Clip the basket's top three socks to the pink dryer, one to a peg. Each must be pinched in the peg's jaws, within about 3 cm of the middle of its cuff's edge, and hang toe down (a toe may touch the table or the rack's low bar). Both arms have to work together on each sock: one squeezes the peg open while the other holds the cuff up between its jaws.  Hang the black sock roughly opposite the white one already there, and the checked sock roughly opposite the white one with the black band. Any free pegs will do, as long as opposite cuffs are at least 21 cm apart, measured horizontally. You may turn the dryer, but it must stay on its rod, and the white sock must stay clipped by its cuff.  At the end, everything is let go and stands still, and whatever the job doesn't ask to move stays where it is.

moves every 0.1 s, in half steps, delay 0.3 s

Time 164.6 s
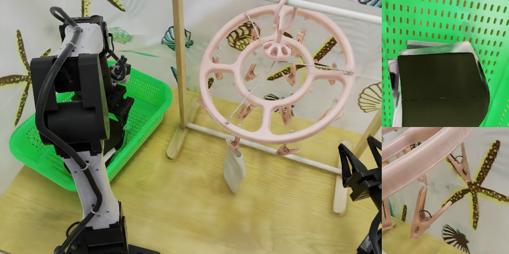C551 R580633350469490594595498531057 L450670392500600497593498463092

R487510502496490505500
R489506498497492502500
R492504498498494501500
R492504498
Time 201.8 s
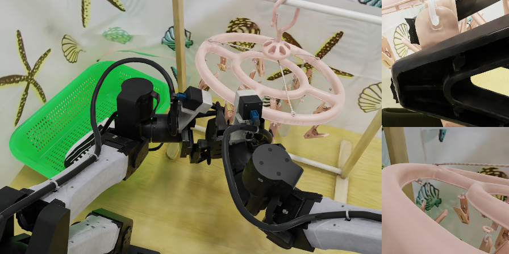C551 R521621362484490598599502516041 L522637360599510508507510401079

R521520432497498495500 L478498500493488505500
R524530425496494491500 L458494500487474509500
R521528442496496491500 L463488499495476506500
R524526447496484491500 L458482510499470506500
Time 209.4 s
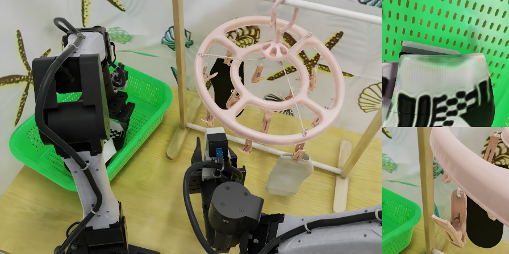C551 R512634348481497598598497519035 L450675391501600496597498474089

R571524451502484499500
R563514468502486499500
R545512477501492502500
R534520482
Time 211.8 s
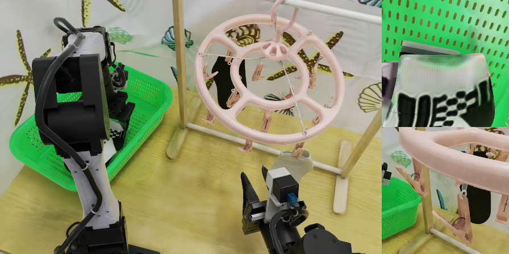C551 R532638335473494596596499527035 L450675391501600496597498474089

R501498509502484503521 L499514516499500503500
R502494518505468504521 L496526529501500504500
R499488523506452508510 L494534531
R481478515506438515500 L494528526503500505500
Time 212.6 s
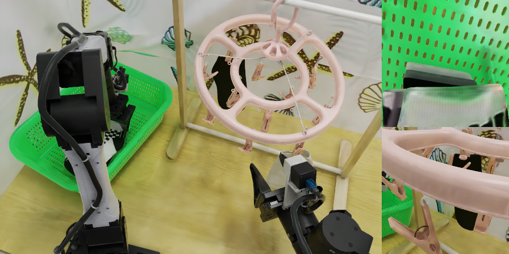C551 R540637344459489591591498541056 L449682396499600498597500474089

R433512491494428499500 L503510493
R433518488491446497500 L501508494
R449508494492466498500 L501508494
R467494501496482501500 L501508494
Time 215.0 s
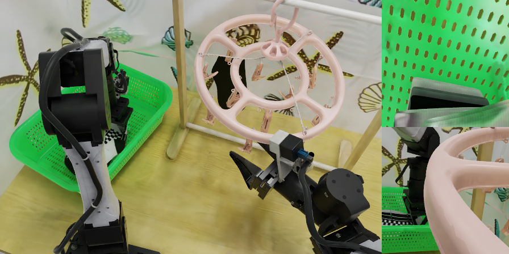C551 R527635350427487567568488572056 L448684396497600497597502474074

L502492499
L502484499
L509466492501500497518
L515448483499500496518
L511450498507500495509
L505452518515498497500
L503460525516498499500
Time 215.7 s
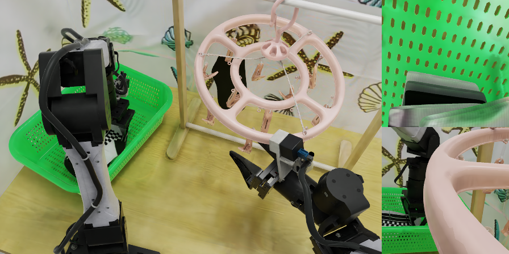C551 R527635350427487567568488572056 L450684391498599490597499474091

L503462525516500499500
L503462525516500499500
L503462525516500499500
L501466523513500498500
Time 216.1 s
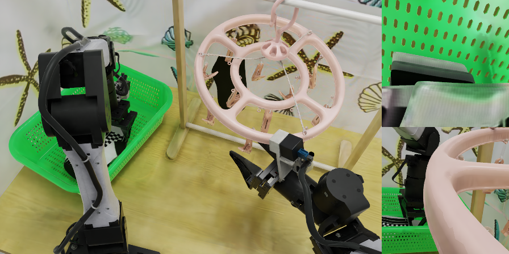C551 R527635350427487567568488572056 L450683390499599490597499474091

L500478517509500499500
L501490509
hold
hold
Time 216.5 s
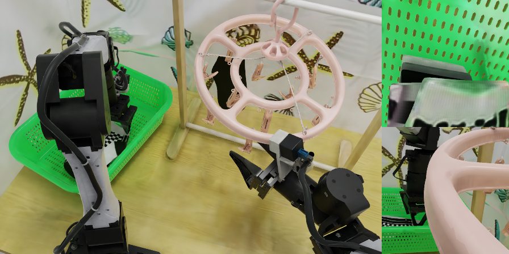C551 R527635350427487567568488572056 L450678393500600496597499474091

hold
hold
hold
L506506498496510512500
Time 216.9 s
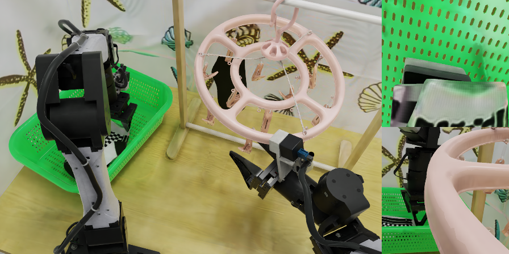C551 R527635350427487567568488572056 L451678394500600497597499474091

L515510497494520523500
L518516495492528530500
L509522492488528535500
L492532488490518528500
L482538488490510521500
L478546481489504515500
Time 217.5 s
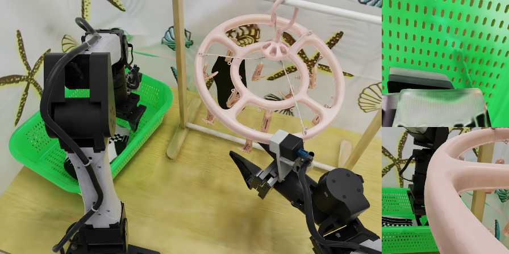C551 R527635350427487567568488572056 L457678394489599497592509462091

L480548482488504511500
L483550483488504508500
L483550483488504508500
L483548483487504506500
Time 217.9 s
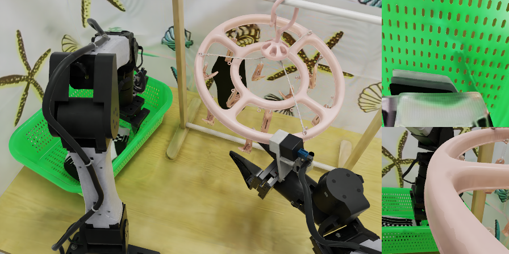C551 R527635350427487567568488572056 L456680394485599497591513460091

L485542481487504506500
L485536481487504506500
L488532482490504507500
L488532482490504507500
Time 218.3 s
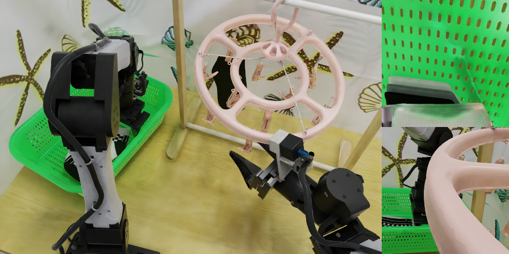C551 R527635350427487567568488572056 L456682394484599497591513460091

L486532483490502507500
L486530483490502507500
L488524486492502506500
L492514491493502505500
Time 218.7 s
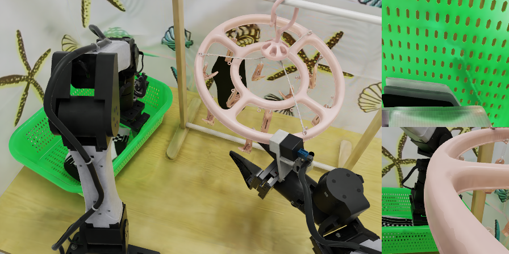C551 R527635350427487567568488572056 L455683393484599495590513459091

L495506496
L497504499
hold
hold
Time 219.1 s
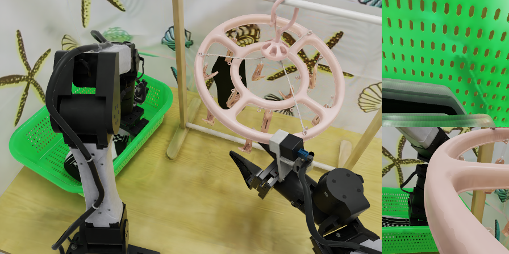C551 R527635350427487567568488572056 L454686392481598493589514457091

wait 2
L494498502
L489496502
L489496502502500499480
L492496503502500499480
L497496502502500499490
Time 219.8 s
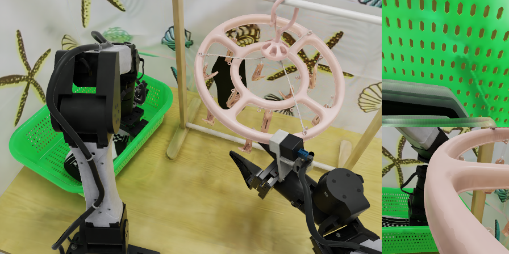C551 R527635350427487567568488572056 L453686392481598492589514457086

L499496503502500499495
L499496503502500499495
L499496503502500499495
L499496503502500499505
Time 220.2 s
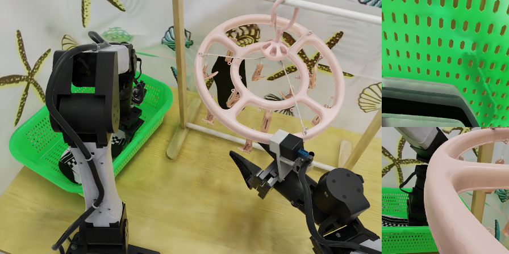C551 R527635350427487567568488572056 L453686392481598492589514457076

L499496503
L502496503
L502496503
L502496503
L502496503
L502498503
L502498503
L502498503
L502498503
L499498503
L499496503
L499496503
L499496503
L499496503
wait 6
L500500500500500500514
L500500500500500500514
L500500500500500500509
hold
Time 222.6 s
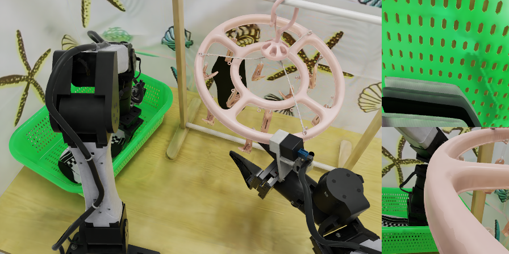C551 R527635350427487567568488572056 L452686392481598492589514457081

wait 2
L497498495500504500500
L495496489498508501500
L493494486497510499500
L494498485497508499500
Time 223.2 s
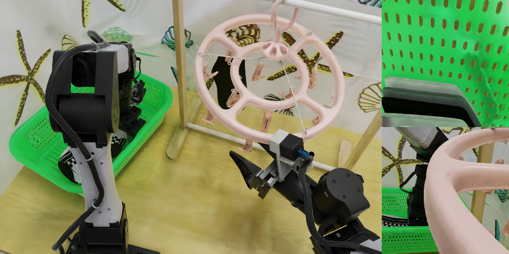C551 R527635350427487567568488572056 L452686392481598492589514457089

L497504485497506499500
L499508484494504499500
L500510483494502499500
L500510483494502499486
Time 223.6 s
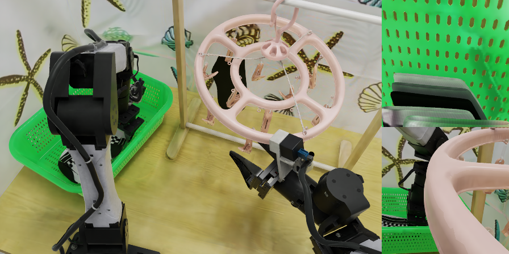C551 R527635350427487567568488572056 L452684393481598495588514454089

L500510483496502501486
L500508486496500501493
L499506491
L501504494
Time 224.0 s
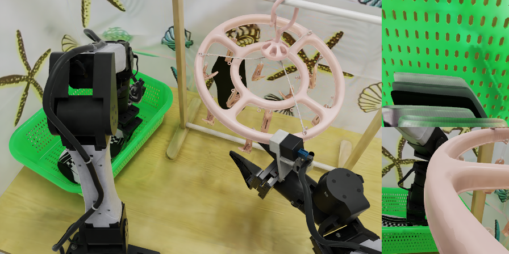C551 R527635350427487567568488572056 L451684392481598494587514453076

L501504494
L499504496
L501504497
L501504497
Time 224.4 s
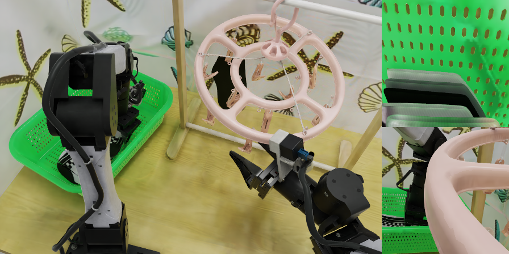C551 R527635350427487567568488572056 L451685391481598493587513453076

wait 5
L501498497
L501496497
L502496499498500501515
L501496502500500500515
L501496504500500500508
L501496504
L501496504
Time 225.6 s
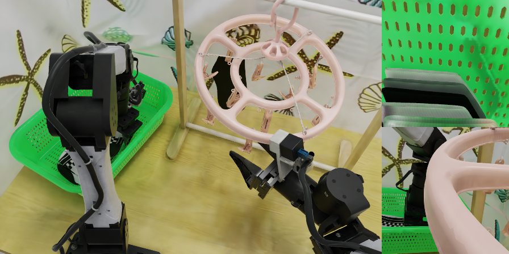C551 R527635350427487567568488572056 L451685391481598493587513453090

L501496504
L498498504504502495500
L495502503505502494500
L493506500506504491500
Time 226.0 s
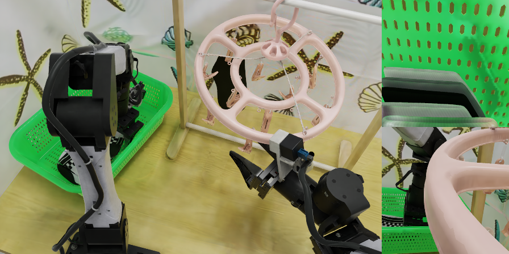C551 R527635350427487567568488572056 L451685390481598492587513453090

L494508499508506487500
L498500501508506490500
L501496502504506492500
L504496502504506495500
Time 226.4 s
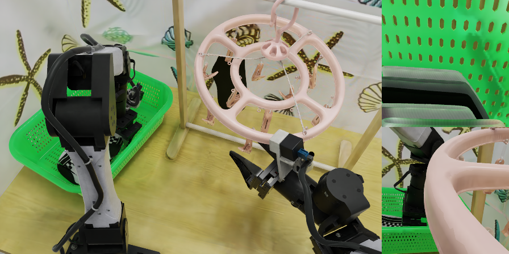C551 R527635350427487567568488572056 L450686390484598493588511453090

L502496503505504497500
L502496503505504497500
L504496502505504497500
L502498503
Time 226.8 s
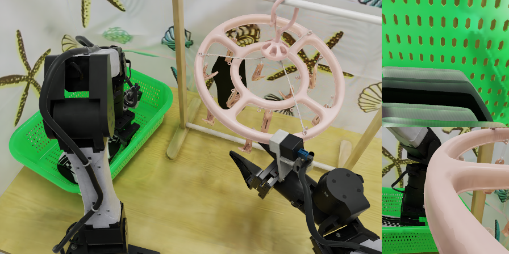C551 R527635350427487567568488572056 L450686390486599494587510453091

hold
hold
hold
hold
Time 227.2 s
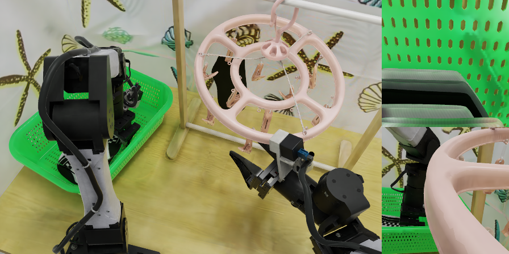C551 R527635350427487567568488572056 L450686390487599496587509451091

L497498499
L496498501
L496498501
hold
L498498501500500500484
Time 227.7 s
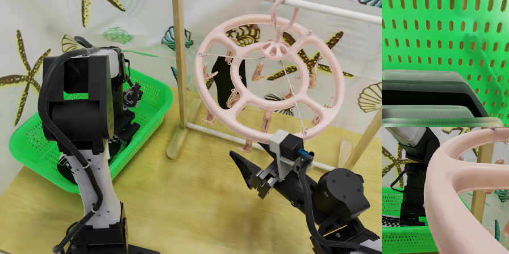C551 R527635350427487567568488572056 L450686390487599496587509451091

L498498501500500500484
L498498501500500500490
L498498501500500500491
L498498501500500500491
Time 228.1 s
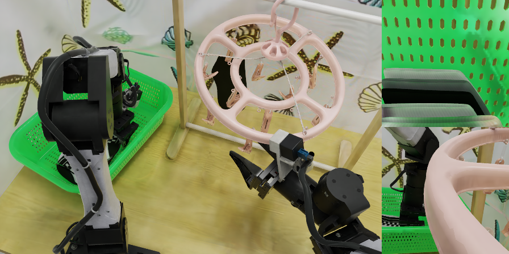C551 R527635350427487567568488572056 L450686390487599496587509451084

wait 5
R500500500500500500460 L494472495507490493504
R500500500500500500460 L486444487515482487500
R500500500500500500475 L486436487519482485500
R499500498500500500492 L489430488522480482500
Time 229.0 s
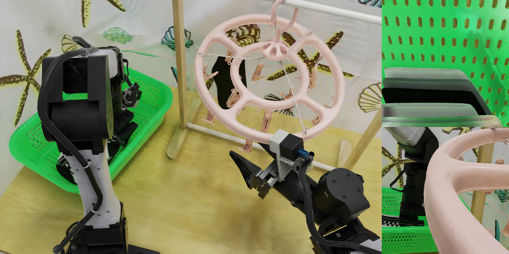C551 R527635350427487567568488572035 L449686390488599496587509452084

R499500498500500500494 L491434484521478478500
L494444487518480480500
L493436490524480479500
L493430493527478476500
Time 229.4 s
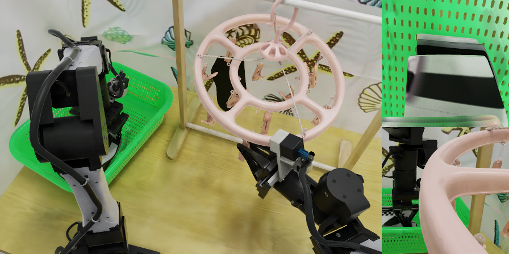C551 R527635350427487567568488572013 L445674387495600507593507463084

R498502501500500500506 L495440496524482481500
L496434501526482482500
L494428502527480479500
L492438503524482481500
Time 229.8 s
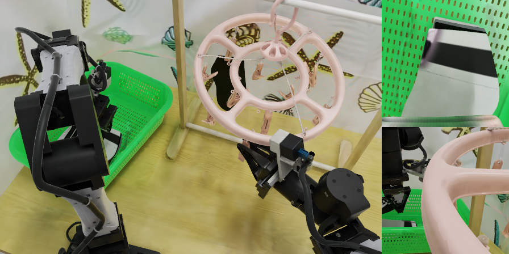C551 R527635350427487567568488572013 L442663383503598521597502475084

R491500508498514501500 L493428505529482482500
R480500516496526505500 L493424500531482481500
R482502520495528503500 L496434501527484483500
R488502535495540503500 L504426502535488483500
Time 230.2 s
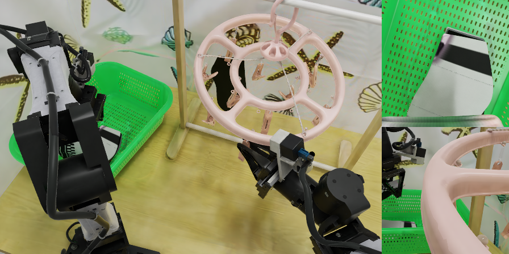C551 R526635350428486568569488572013 L439654382507594533599498483084

R488498540496548505500 L513422498538490481500
R482498544495554506500 L530418494544496479500
R489504547492560506500 L550418492548504479500
R495506545491558504500 L572438492546514478500
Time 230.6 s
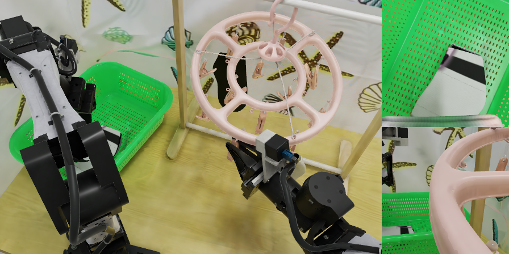C551 R520634351436485575577493564013 L437643380509587549599495491084

R500508542491554504500 L590466489537522477500
R507502532494544502500 L576488494524522479500
R507504527494538502500 L580498496520526479500
R501502523497536502500 L588502497519532482500
